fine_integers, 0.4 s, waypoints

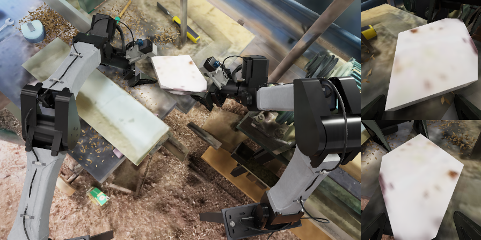R 417 -194 20, 52 65 -55, 78 -63 -1, 92. L 500 -50 14, -10 -86 -50, -99 13 -3, 91. Camera 57 1 729, 33 -14 -93, -17 -98 9
41709,-19376,2023,-22167,-10520,-11848,9164,49998,-5022,1391,14475,-16839,8771,9116

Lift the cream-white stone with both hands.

41604,-19352,1889,-22179,-10529,-11745,9220,50194,-4979,1948,14498,-16898,8868,9220
